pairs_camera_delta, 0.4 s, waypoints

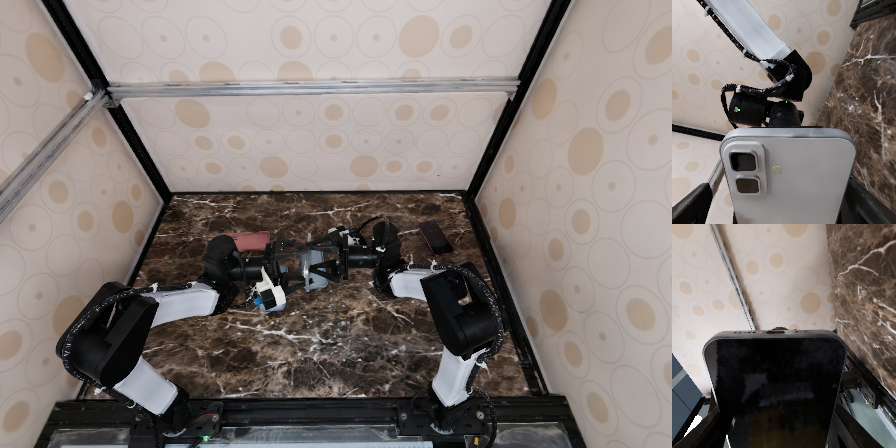R -58 81 796, -100 1 0, 1 82 57, 71. L -73 99 762, 100 -5 2, 3 81 59, 94. Camera 885, 0 -64 -77

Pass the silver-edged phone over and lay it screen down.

R: position x=+0 y=+1 z=+1 rotation rx=-0.3 ry=+0.2 rz=+0.1 grip=-12 | L: position x=-1 y=-1 z=+3 rotation rx=-0.5 ry=-0.6 rz=-0.7 grip=+1
